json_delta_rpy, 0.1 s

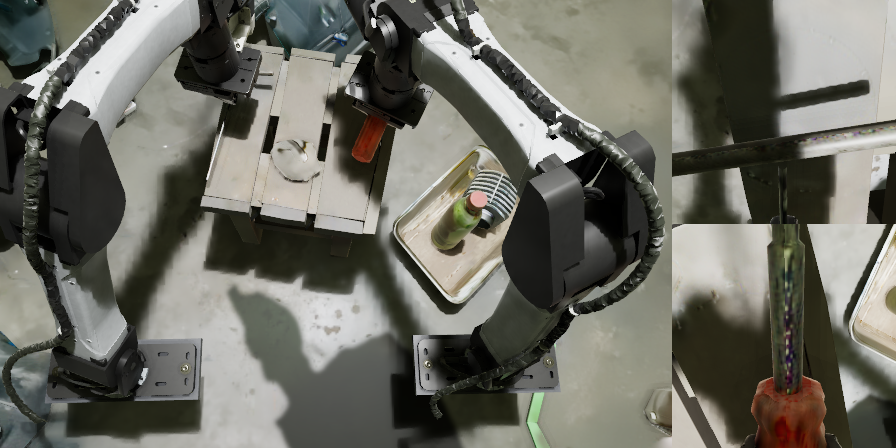R 343 -105 382, 14 2 -99, -44 -90 -8, 30. L 379 109 363, 4 -5 -100, -26 -97 4, 2. Camera -13 -9 1036, 28 -4 -96, -2 -100 4

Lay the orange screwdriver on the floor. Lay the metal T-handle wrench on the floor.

{"right": {"position": {"x": 9.4, "y": -11.3, "z": -0.6}, "rotation": {"roll": -0.4, "pitch": 0.0, "yaw": 0.2}, "grip": 0.25}, "left": {"position": {"x": 6.7, "y": 12.1, "z": -0.1}, "rotation": {"roll": 0.2, "pitch": -0.3, "yaw": 0.8}, "grip": 0.00}}
